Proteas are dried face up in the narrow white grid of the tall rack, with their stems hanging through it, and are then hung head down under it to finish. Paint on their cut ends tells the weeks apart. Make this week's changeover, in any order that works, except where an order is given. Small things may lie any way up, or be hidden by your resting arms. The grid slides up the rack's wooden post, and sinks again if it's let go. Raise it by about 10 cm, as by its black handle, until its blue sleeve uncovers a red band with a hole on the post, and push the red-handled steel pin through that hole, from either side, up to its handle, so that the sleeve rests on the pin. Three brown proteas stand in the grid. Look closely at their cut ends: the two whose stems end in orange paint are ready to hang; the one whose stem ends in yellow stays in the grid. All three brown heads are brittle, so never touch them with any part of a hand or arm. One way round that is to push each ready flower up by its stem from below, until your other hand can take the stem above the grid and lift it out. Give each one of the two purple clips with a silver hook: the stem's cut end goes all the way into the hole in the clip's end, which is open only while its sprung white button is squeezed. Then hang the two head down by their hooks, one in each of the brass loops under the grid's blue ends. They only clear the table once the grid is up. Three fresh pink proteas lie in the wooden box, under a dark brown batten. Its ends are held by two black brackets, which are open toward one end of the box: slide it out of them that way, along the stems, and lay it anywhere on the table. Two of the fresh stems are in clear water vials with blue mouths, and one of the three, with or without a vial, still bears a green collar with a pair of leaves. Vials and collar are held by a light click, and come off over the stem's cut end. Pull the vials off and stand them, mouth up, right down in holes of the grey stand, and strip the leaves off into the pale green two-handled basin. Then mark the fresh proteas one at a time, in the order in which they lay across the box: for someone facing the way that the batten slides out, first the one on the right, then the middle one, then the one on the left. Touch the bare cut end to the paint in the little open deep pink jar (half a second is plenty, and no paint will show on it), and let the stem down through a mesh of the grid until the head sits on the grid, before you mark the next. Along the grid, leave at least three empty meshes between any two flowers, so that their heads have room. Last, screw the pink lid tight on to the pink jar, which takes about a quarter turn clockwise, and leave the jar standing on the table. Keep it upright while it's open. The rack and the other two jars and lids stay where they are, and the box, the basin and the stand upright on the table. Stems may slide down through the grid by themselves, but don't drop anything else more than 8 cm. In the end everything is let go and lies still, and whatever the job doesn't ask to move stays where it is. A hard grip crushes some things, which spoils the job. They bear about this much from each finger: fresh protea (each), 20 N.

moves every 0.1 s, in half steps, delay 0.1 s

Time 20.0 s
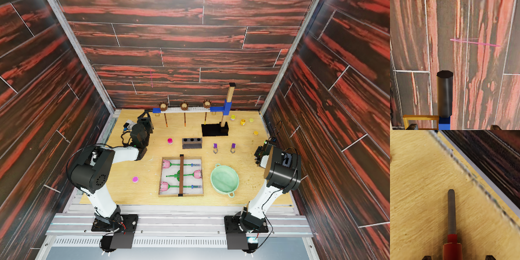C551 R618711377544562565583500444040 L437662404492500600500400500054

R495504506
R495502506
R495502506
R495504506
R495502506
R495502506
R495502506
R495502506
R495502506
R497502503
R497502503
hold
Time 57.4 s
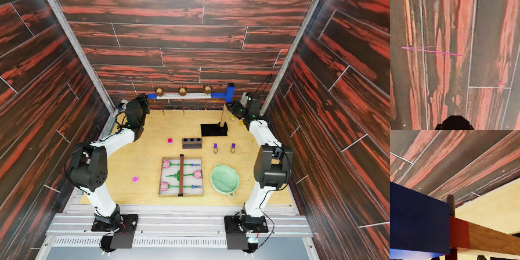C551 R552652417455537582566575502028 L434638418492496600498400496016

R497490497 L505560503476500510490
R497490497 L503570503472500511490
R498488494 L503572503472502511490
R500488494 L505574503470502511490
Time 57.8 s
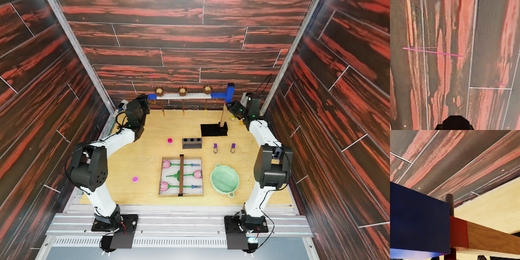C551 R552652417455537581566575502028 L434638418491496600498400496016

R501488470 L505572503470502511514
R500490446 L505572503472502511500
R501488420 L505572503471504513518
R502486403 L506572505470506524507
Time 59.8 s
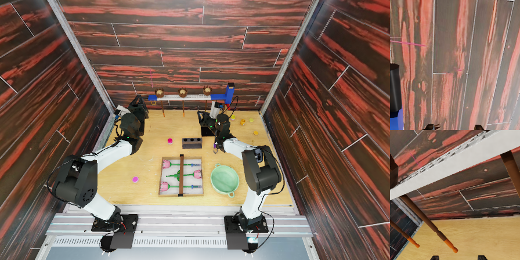C551 R506657405442503582572549549029 L436626400490475596498403475030

R371522504565488480500 L524592518467504585500
R371510504568488481500 L527596521467504590500
R381508501566490484500 L528600523467504590500
R389514498564490483500 L529604527466502588500
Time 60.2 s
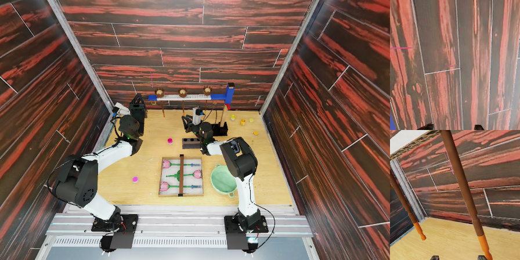C551 R484666407435487575571527565029 L437623399493468594513406469030

R406516495554492486500 L530606529466502588500
R423520494546492486500 L530606529467502590500
R448514493533494490500 L530604529467502592500
R462508493524496490500 L528604531467500592500
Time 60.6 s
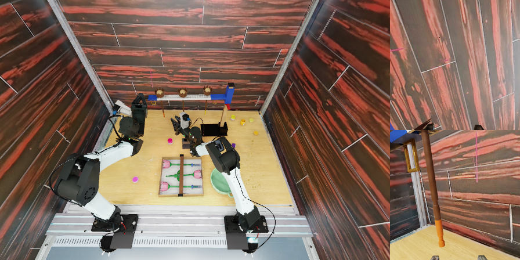C551 R470670408432474568569507572029 L440622398499463593528411464030

R478504490515496493500 L524606532467500590500
R484504490510496493500 L525608534467498585500
R488508489505496494500 L525608534469498589500
R489514491502494493500 L528608535469498591500
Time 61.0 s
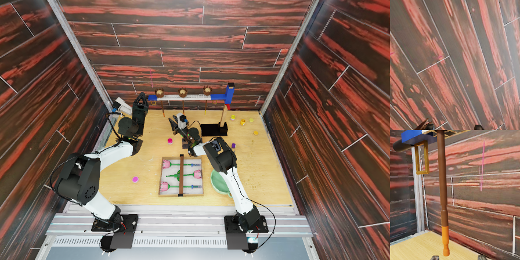C551 R469669408432470567570502572029 L441620398504458591543419461030

R489516491500494494500 L526608536469498589500
R489518491500494494500 L524610537469498585500
R489518491498496494500 L526608538470496587500
R489518491498494494500 L528608537474496592500
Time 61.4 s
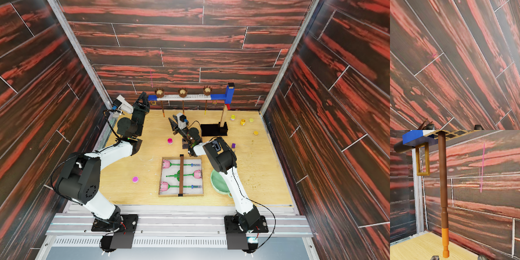C551 R469669408432470567570501572029 L443619397511456589556429458030

R489518491498494494500 L526606538472496588500
R489518491498494494500 L524604539473496583500
R489518493498496494500 L524602539474496585500
R489518491498494494500 L529600539477496589500
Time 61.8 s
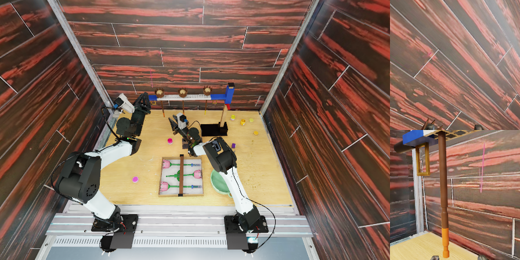C551 R469669408432470567570501572029 L444618397517455587569442456030

R489518491498494494500 L527598540476496587500
R489518491498494494500 L525596540477496582500
R489518493498496494500 L525594540478496584500
R489518491498494494500 L525596540478496586500
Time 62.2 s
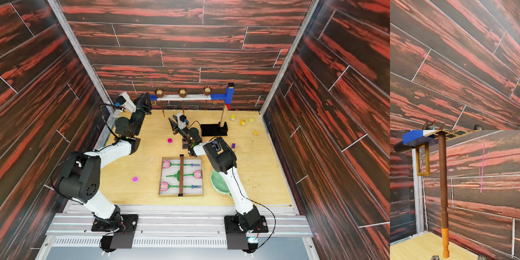C551 R469669408432470567570501572029 L446617397524453585578457454030

R489518493498496494500 L527596542480496592500
R491518492498496494500 L529598541481496596500
R491518492498496494500 L527600542479496590500
R491518492498496494500 L525604540477496582500
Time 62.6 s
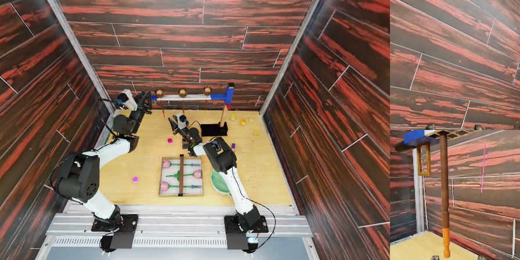C551 R468669407432470567570501572029 L448615397533454582586479453030

R491518492498496494500 L519608540473496569500
R491516492498496494500 L514608540470496559500
R491518492499496496500 L510606539470496551500
R492518494497496497500 L507604538468496547500
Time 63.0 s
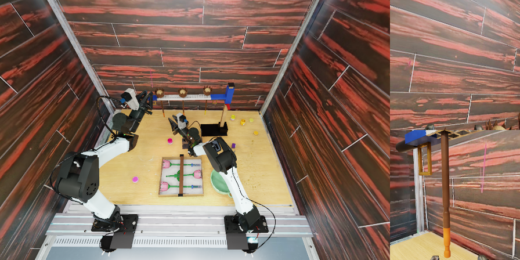C551 R468669407431470566569500572029 L450615397537456581588488453030

R494516495 L505604538468496545500
R494512495 L505604538468494545500
R494512495 L503602539470494545500
R494510495 L505602538470494545500
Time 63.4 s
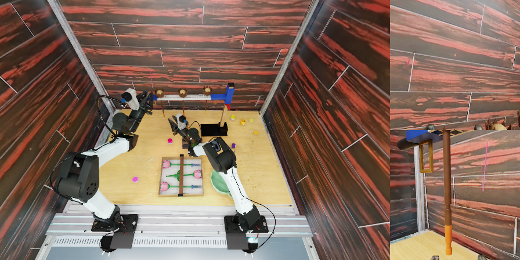C551 R468669407431471566569500572029 L450615397538456581588489453030

R494512495 L503602539470494545500
R494512495 L505602538470494545500
R494512495 L503602539469494543500
R494510495 L505600538469496543500
R494510495 L505602538469496543500
R494510495 L505602538469496543500
R497510497 L503600539469494543500
R498512499 L503602539469494543500
R498510499 L503602539469494543500
R498510499 L503602539469494543500
R499510498 L503600539469494543500
R498510499 L503600539469494543500
R499510498 L505598536469494541500
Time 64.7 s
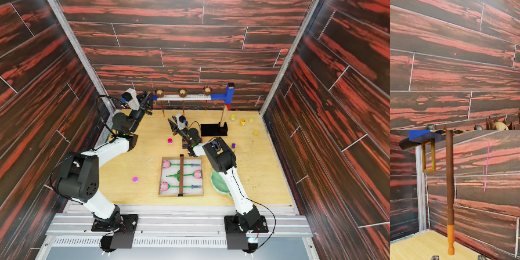C551 R467669407430471566569500573029 L450616398539457582588490453030

R499510498 L509596535470496538500
R499510498 L508594533470496538500
R499510498 L506592534472496538500
R499510498 L506592534472494538500
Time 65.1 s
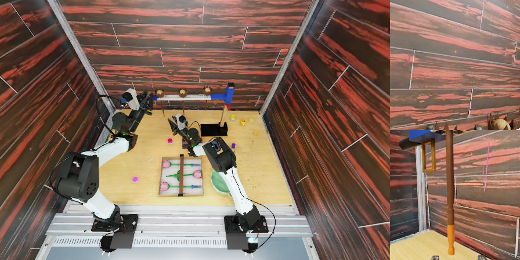C551 R467669407430471566569500573029 L450617398539458582588491453030

R499510498 L506592534472494538500
R500510500 L506592534472494538500
R500510500 L506592534472494538500
R500508500 L506592534471494536500
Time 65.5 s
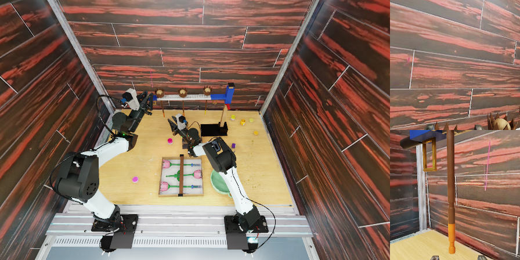C551 R467670406430471565568500573029 L450617398540458582588491453030

R500506500 L506592534471494536500
R500508500 L505598536471496540500
R500506500 L505606536469496543500
R500506500 L505610538468496545500
R500506500 L507608538467496543500
R498504501 L507606536469496541500
R498504501 L510592533471496534500
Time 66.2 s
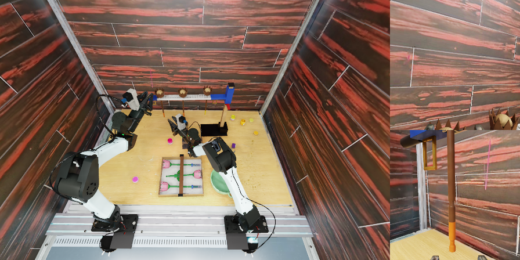C551 R467670406430471565568500573029 L450618398541460582588494453030

R501504502 L511582528473494529500
R500504500 L511580528473494529500
R501504502 L511582528474494531500
R501504502 L507582529474494531500
R501504502 L507582529474494531500
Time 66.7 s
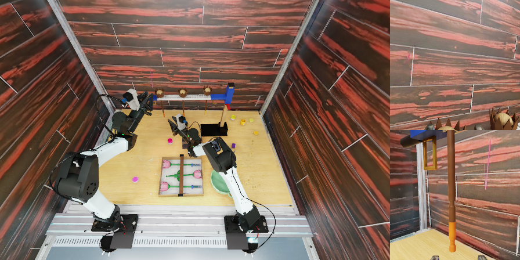C551 R467670406430471565568500573029 L450618398541460582588493453030

R499504502 L507582529474494531500
R499504502 L509582529474494531500
R501504502 L507582529474494531500
L507582529473496529500
L509582529473496529500
L509582529473496529500
L509582529473496529500
L509582529473496529500
L509580529474496531500
L510578526475496528500
L510572524477496526500
L508564520478496523500
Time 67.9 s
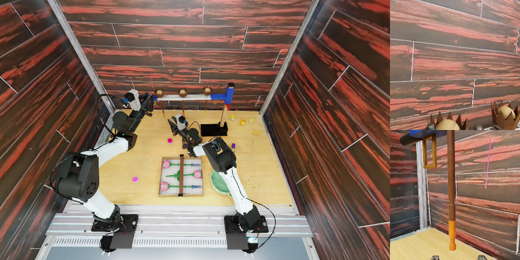C551 R467671406430472565568500573029 L450620399542464583589495454030

L506562521479496521500
L506560519479496521500
L506558519479496521500
L506558519479496521500
